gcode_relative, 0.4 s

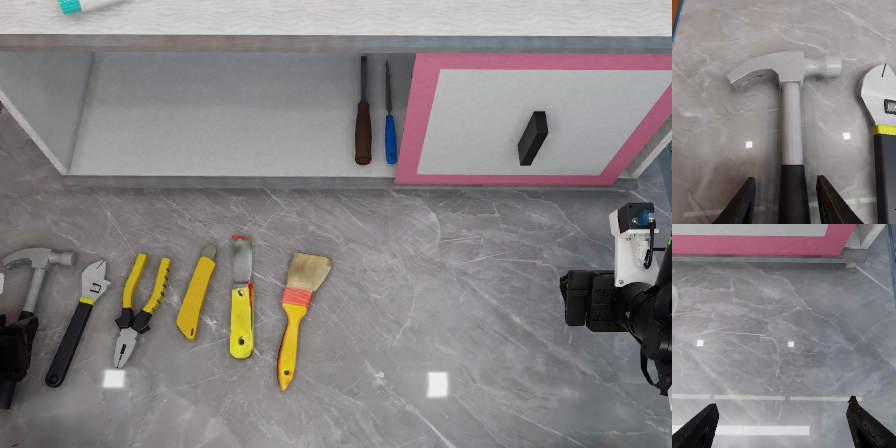R 262 -345 121, 57 0 -82, 0 -100 0, 92. L 235 451 23, 70 -3 -71, -8 -100 -3, 45. Camera -1 -9 879, 42 1 -91, 0 -100 -1

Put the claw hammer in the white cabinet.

T1 G91 G1 X0.0 Y0.0 Z0.0 A0.0 B0.0 C0.0 S92.9
T2 G91 G1 X-0.1 Y0.0 Z0.0 A0.0 B0.2 C0.1 S45.3
